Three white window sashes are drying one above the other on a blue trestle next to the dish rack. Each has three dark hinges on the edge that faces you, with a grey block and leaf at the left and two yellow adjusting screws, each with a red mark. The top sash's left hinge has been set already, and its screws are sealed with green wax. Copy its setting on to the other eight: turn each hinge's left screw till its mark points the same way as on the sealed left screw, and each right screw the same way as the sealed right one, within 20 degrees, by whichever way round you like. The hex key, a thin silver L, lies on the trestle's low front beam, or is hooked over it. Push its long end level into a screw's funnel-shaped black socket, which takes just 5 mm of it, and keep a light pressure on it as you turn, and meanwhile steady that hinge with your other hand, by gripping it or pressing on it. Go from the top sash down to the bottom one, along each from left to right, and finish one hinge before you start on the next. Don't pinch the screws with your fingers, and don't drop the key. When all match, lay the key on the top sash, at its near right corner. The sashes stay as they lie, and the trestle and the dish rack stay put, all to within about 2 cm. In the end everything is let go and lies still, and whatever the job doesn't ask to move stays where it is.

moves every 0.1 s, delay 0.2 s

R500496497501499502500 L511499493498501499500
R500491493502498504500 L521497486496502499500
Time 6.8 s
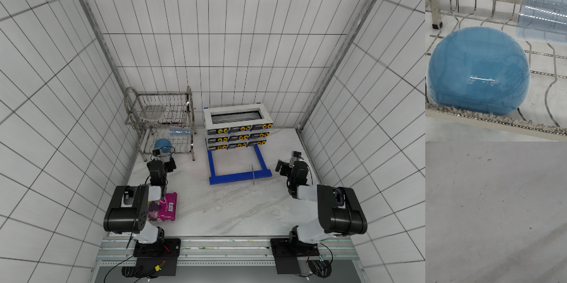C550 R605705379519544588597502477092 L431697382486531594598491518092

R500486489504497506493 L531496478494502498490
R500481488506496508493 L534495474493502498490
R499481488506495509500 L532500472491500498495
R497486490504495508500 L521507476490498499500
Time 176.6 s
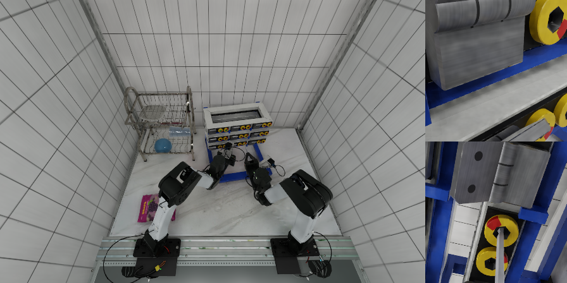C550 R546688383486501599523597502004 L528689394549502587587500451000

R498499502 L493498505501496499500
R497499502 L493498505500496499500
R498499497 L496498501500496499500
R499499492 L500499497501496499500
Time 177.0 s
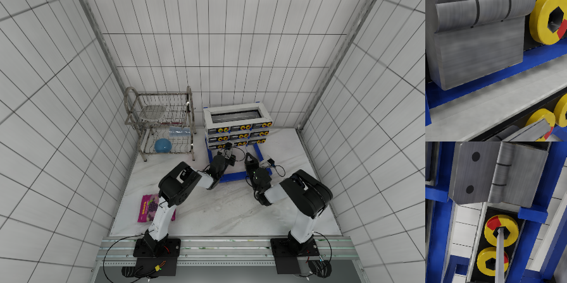C550 R546688383486501599520598502004 L528689394549502587587500451000

R503500484 L503499488501496499500
R508500477500501498497 L506499479
R517500475500504492497 L517500475500500499500
R523498479501507485497 L527499472500504499500
R530497488502510480497 L541498474500508499500
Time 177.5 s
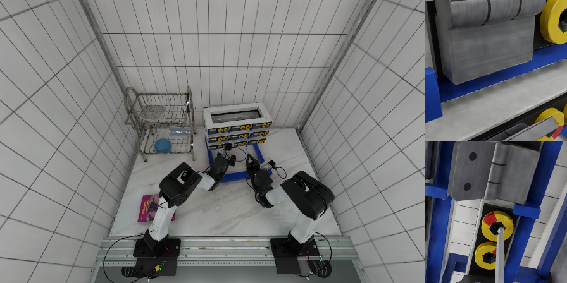C550 R547688381486501599521598502004 L527689394543502590590500457000

R535499494501511477497 L547498480500509499500
R527501496501508462497 L537500487500508500500
R519502496501506448497 L524508488498507502500
R517502498500505450497 L526512490497508503500
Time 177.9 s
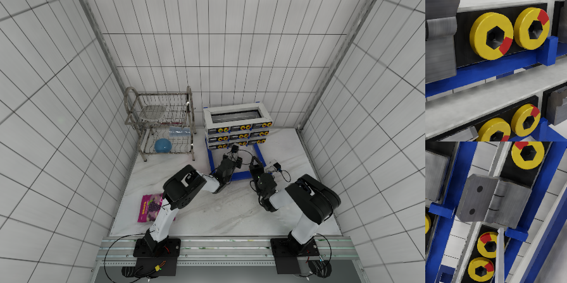C550 R554688377493501600532595501004 L534686390543499590590499457000

R521502501499506459497 L534511491498509503500
R520504501498506471497 L534510491498509502500
R517505503497506474497 L532511489498509503500
R513505504497504474497 L529511490498509503500
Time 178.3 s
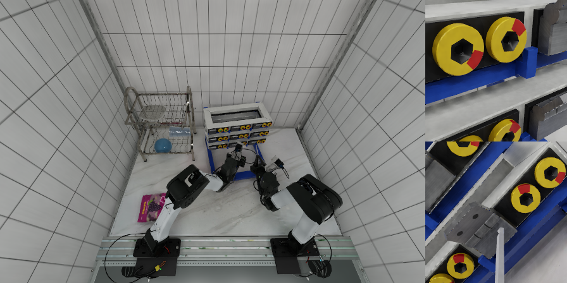C550 R559687378500500600566575500004 L539686391543499590590499457000

R510505506496503473497 L526510493498508503500
R506505508496502472497 L524510495498508503500
R502506508496500471497 L521510494498508503500
R501509508495498470497 L520510495498508503500
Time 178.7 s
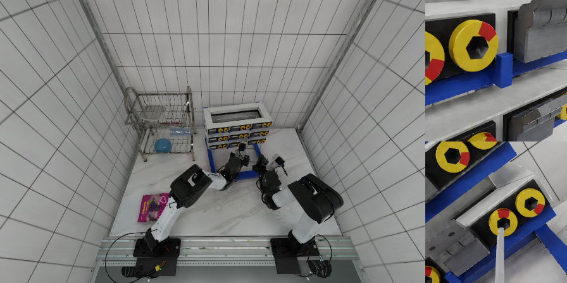C550 R565686380507499600582557495004 L545686393545499589589499455000

R501510507495497470497 L519510494498508503500
R500507507496496471497 L519510493498508503500
R497507507496495471497 L517510491498508503500
R497506506496495471497 L515510491498508503500
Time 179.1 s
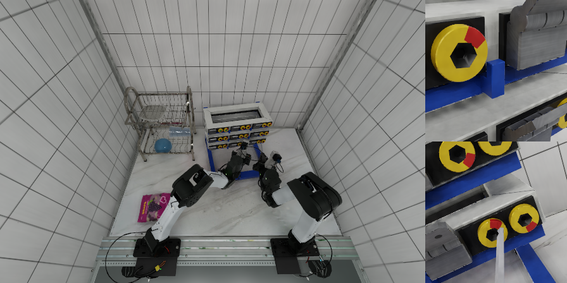C550 R566687382508499600593536493004 L547686395545499589589499455000

R496506505496495478497 L514510490498508502500
R496507504496496485497 L514509490498508502500
R496508503496496490497 L514509489498508502500
R497509502496497493497 L514509489499508502500
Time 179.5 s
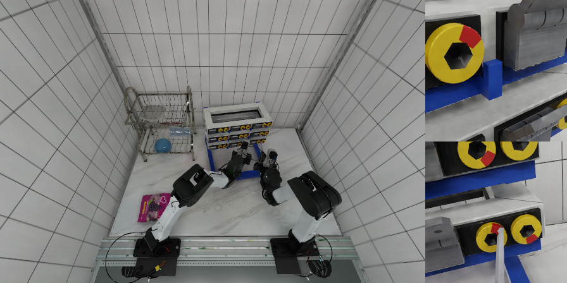C550 R566686384505498600599516495004 L547686395545499589589499455000

R498510501496497494497 L513508490499507502500
R498510501496498495497 L511507492499506501500
R498510501496498495497 L507504494499504501500
R498509500496498495497 L505501495
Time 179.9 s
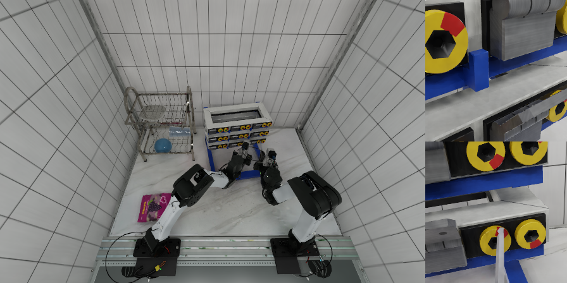C550 R566686384504498600599513496004 L549688395547501588588500453000

R498508500497498496497 L503500496
R499506500498499497497 L501499498
R500504500
L498499500
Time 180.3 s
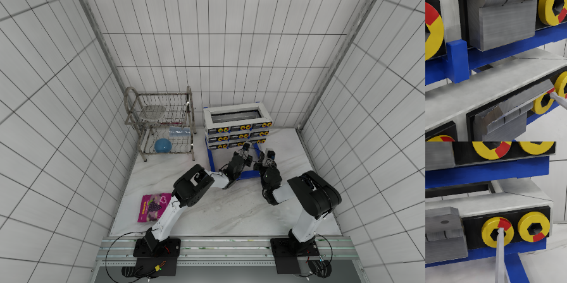C550 R566688384502500600600509498004 L550689393551502586586500449000

hold
L498499500
L498499500
L498499500
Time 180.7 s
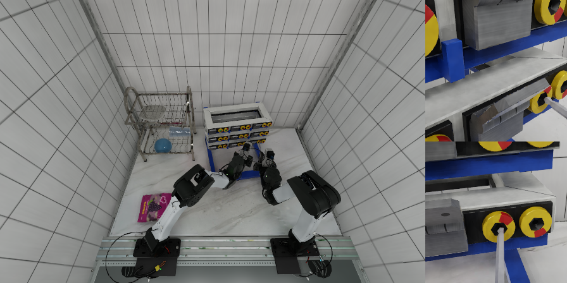C550 R565688385502501600600508498004 L551689393551502586586500449000

hold
L498499500
L499498501
L499497501
L500497501
L500497500
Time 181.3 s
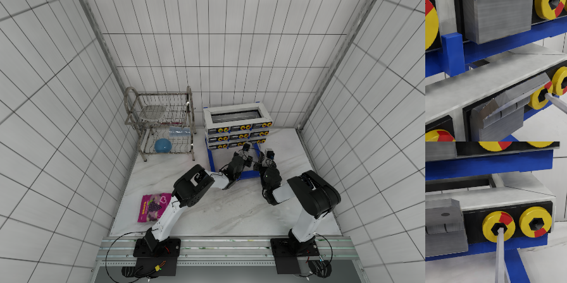C550 R565688385502501600600508498004 L550690393551502586586500449000

L500497500
L500497500
L500497500
L500497500
L500497501
L500497501
L500497500
L505497508
L510497514
L510497514
L510506514
L508520514498500503500
L506519513498500503500
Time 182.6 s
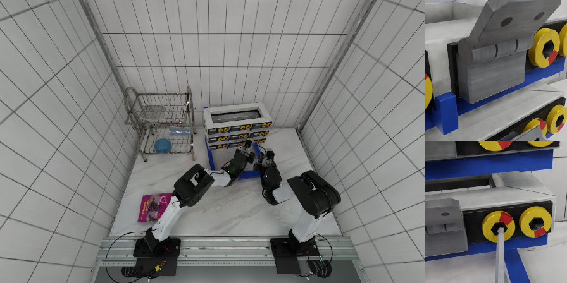C550 R565688385502501600600508498004 L553683395551498586586499449000

R499500502500498499497 L501517514498500503500
R499500503500496498497 L497514514
R499500505500495498497 L496513515
R497499504500494497497 L495512514
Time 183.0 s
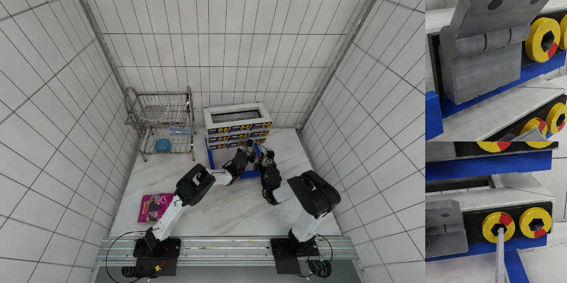C550 R566688385502501600600508498004 L555685397552500586586500448000

R495499504500495498497 L493510515
R494499505500496498497 L490509516
R494499506500497498497 L489509517
R494499506500497498497 L489509517
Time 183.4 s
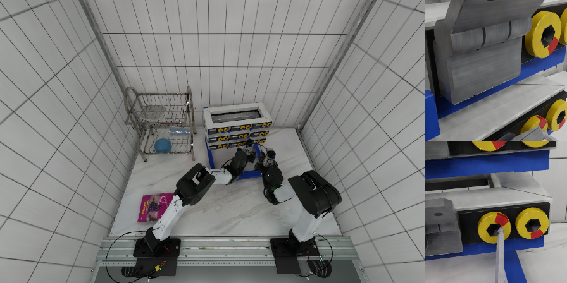C550 R567689385500501600600507500004 L556686398553501585585500447000

R494499506500496499497 L489509516500496500500
R494499506500496499497 L488509516500496500500
R494499506499497499497 L488509516500496500500
R494499506499497499497 L488509516500496500500
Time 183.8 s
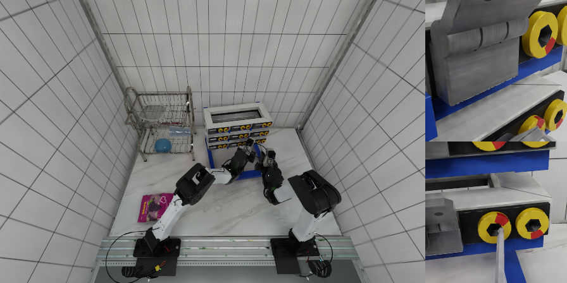C550 R567689385500501600600507500004 L556686398555501584584500445000

R493499505499497499497 L488509516500495501500
R493499505499497499497 L488508515499495501500
R493499505499497499497 L486507514499494501500
R494499506499497499497 L486505513499494501500
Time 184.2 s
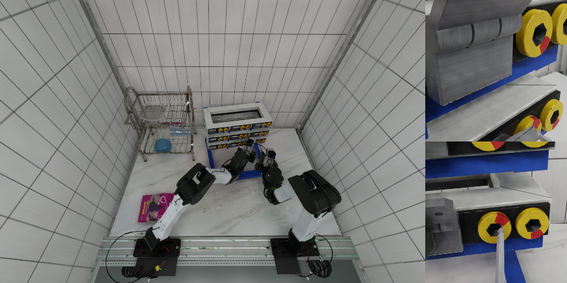C550 R567689385500501600600507500004 L557687398557500582582500443000

R494499505499497499497 L485502512499493501500
R494499505500497499497 L488499510500494500500
R494499505500497499497 L488499509500494500500
R495499496500497499497 L488499509500494500500
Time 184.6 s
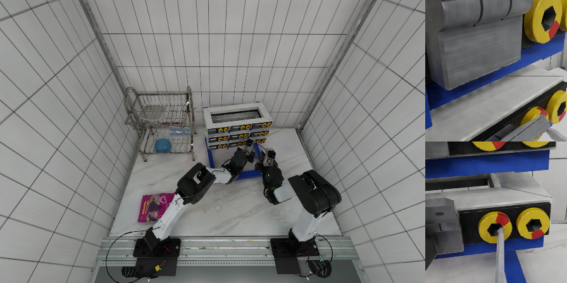C550 R567689385500501600600507500004 L556689399557501582582500443000

R497499487500497499497 L488499509500494500500
R497499487500497499497 L488499509500494500500
R500498481 L488499509500494500500
R502494481 L488499509500494500500
R503493479 L488499509500494500500
R502492483 L488499509500494500500
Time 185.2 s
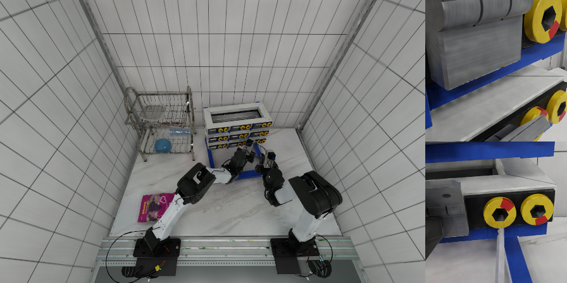C550 R567690383497503600600505503004 L556689399557501582582500443000

R501492485 L488499509500494500500
R500490485503500501497 L488499509500494500500
R501490484503500501497 L488499509500494500500
R501490484503501501497 L488499509500494500500
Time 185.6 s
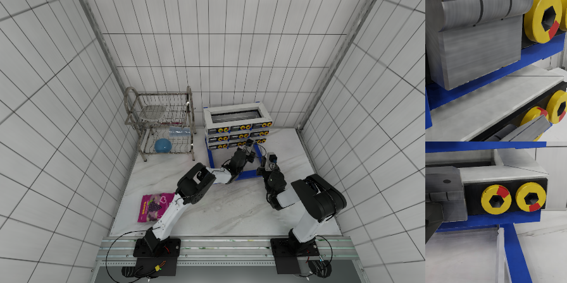C550 R568691379497504600600505503004 L556689399557501582582500443000

R501493487 L488499509500494500500
R500495488 L488499509500494500500
R502495490 L488499509500494500500
R503493491503502501497 L488499509500494500500
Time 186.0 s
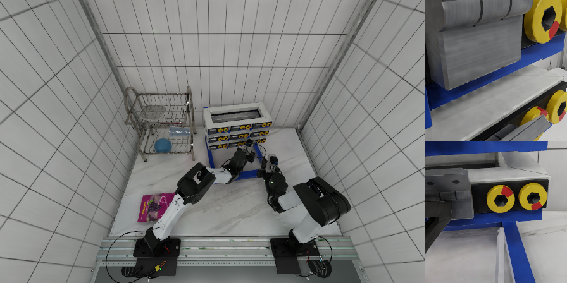C550 R567690376495504600600505504004 L556689399557501582582500443000

R503492493503502501497 L488499509500494500500
R503492493503502501497 L488499509500494500500
R502492494503502501497 L488499509500494500500
R502492494503502501497 L488499509500494500500
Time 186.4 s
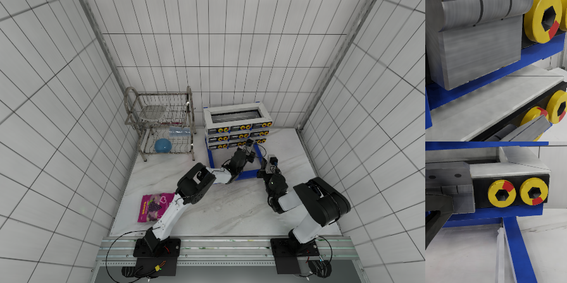C550 R567690376495504600600505505004 L556689399557501582582500443000

R502493495503501501497 L488499509500494500500
R502495497 L488499509500494500500
R501497498 L488499509500494500500
L488499509500494500500
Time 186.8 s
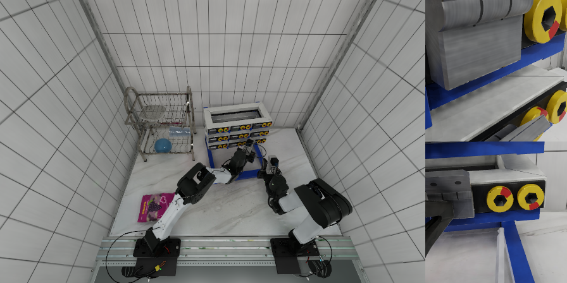C550 R567689374496502600600506504004 L556689399557501582582500443000

L488499509500494500500
L488499509500494500500
L488499509500494500500
L488499509500494500500
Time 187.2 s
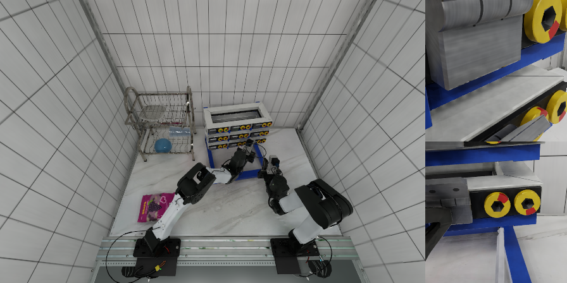C550 R568688374497501600600506503004 L556689399557501582582500443000

L488499509500494500500
R498501513 L491499507500494500500
R496501523 L492499505500494500500
R495501531 L494500504500494500500
R495504531 L495500503500494500500
R498507525497500499497 L495500503500494500500
R499510511496502498497 L495500503500494500500
R500510502496504498497 L495500503500494500500
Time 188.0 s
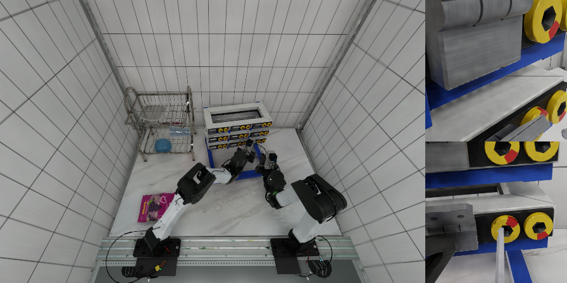C550 R566686381497498600600507503004 L556689399556501583583500444000

R501510498496505498497 L495500503500495500500
R500510499497507499497 L495500503500495500500
R501510501496508499497 L495500503500495500500
R502510504496506499497 L495500503500495500500
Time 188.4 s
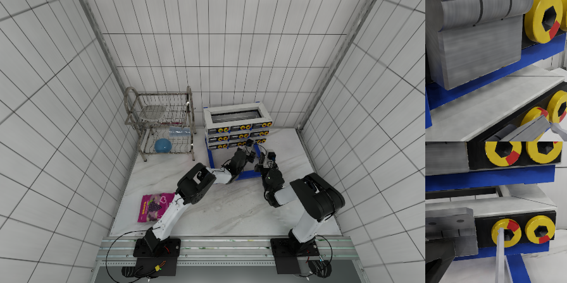C550 R565686382499498600600507501004 L556689399556501583583500444000

R504510507497504499497 L495500503500495500500
R503509510497501499497 L495500503500495500500
R502508512497500499497 L495500503500495500500
R501505512 L495500503500495500500
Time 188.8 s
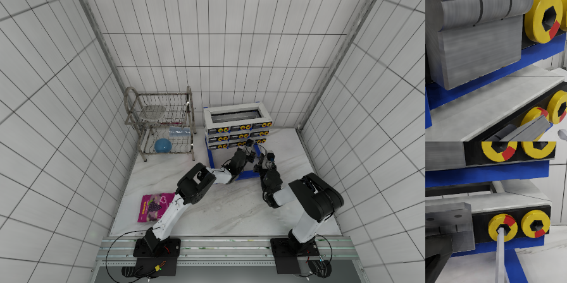C550 R565686381503499600600507497004 L556689399556501583583500444000

R502506512498499499497 L495500503500495500500
R502508510497499499497 L495500503500495500500
R501510509497498499497 L495500503500495500500
R500508508497499499497 L495500503500495500500
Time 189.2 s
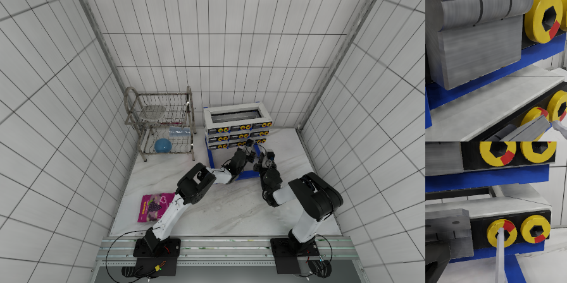C550 R565686383503499600600507497004 L556689399556501583583500444000

R500508508497499499497 L495500503500495500500
R500507508 L495500503500495500500
R500507508 L495500503500495500500
R500507506 L495500503500495500500
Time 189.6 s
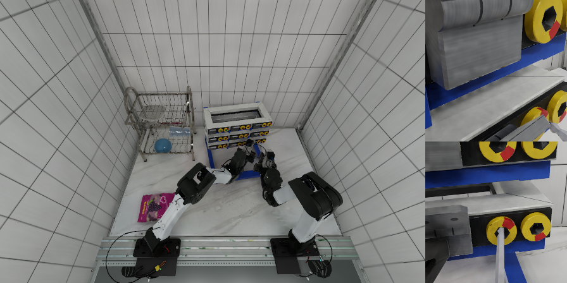C550 R565687383502499600600506498004 L556689399556501583583500444000

R500506503 L495500503500495500500
R500504501 L495500503500495500500
L495500503500495500500
L495500503500495500500
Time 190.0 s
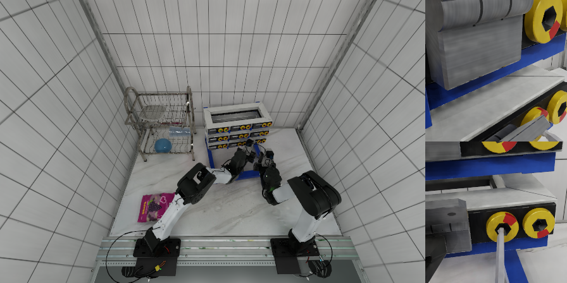C550 R565688385502502600600505498004 L556689399556501583583500444000

L495500503500495500500
L495500503500495500500
R501499502501498500497 L497500501500495500500
R501499504501497500497 L499500499500495500500
R500498505501495500497 L501500497500495500500
R498496504501495500497 L502501497500495500500
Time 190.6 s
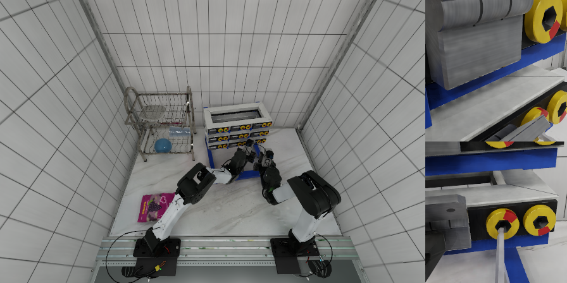C550 R565689385501502600600505498004 L556689399556501583583500444000

R497496505501496500497 L502501496499496501500
R497496505501497500497 L502501496499497501500
R497497505501497500497 L502501495
R497496505501497500497 L502501495
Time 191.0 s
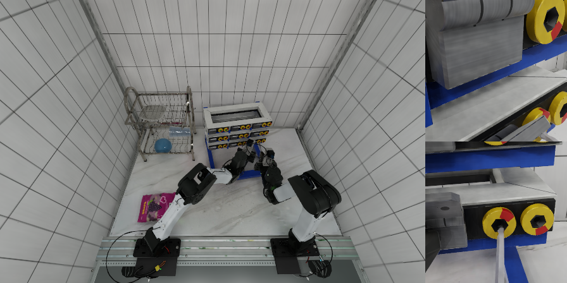C550 R566689386499502600600505500004 L556689399554501584584500446000

R496496505 L502501495
R496496505 L502501495
R496496505 L502501495
R496497505 L503501496
